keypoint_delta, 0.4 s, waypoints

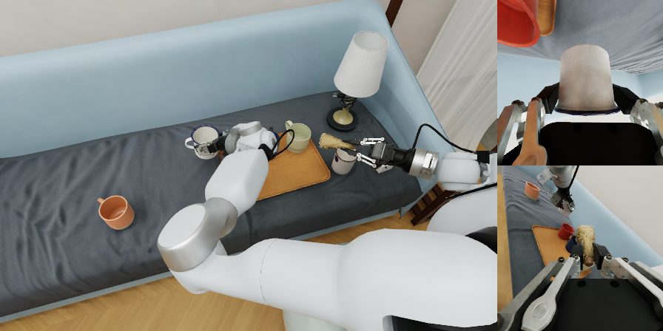R 278 719 545, -85 24 47, 27 -56 78, 21. L -147 808 626, -58 62 53, -74 -12 -66, 83. Camera 974, 0 84 55, 100 0 0

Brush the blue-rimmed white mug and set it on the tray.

R500500500505488516494511484 L583505481554442612508477503
